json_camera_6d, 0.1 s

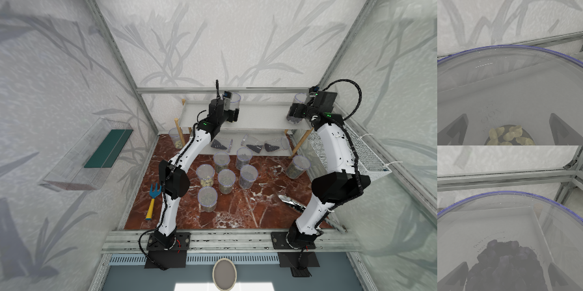R 442 -202 716, 13 -44 89, 99 11 -9, 87. L 67 -210 727, 46 -58 67, 89 36 -30, 87. Camera 802, 0 -64 -77
{"right": {"position": [0.442, -0.202, 0.716], "rotation": [0.060, -0.892, -0.449, 0.990, 0.110, -0.086], "gripper": 0.087}, "left": {"position": [0.067, -0.210, 0.727], "rotation": [0.067, -0.728, -0.682, 0.886, 0.357, -0.295], "gripper": 0.087}}

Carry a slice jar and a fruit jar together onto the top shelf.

{"right": {"position": [0.443, -0.203, 0.715], "rotation": [0.061, -0.893, -0.447, 0.990, 0.111, -0.087], "gripper": 0.094}, "left": {"position": [0.066, -0.211, 0.726], "rotation": [0.067, -0.728, -0.682, 0.886, 0.357, -0.295], "gripper": 0.094}}
